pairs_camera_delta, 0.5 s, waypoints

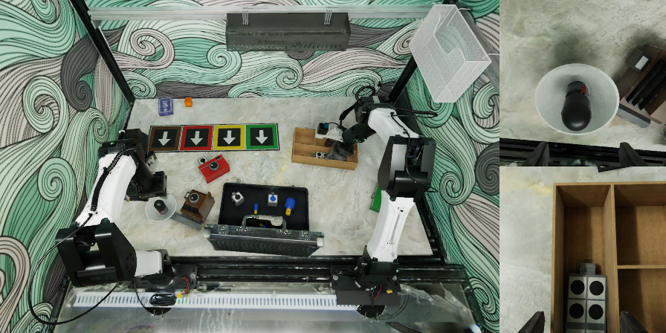R 287 -60 988, -51 38 77, 16 -84 52, 56. L -289 92 828, 2 52 85, 99 -11 5, 53. Camera 888, -2 -52 -85

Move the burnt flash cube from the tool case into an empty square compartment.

R: position x=+14 y=-16 z=-42 rotation rx=-2.4 ry=+1.0 rz=+0.8 grip=+1 | L: position x=+0 y=+0 z=+0 grip=+1
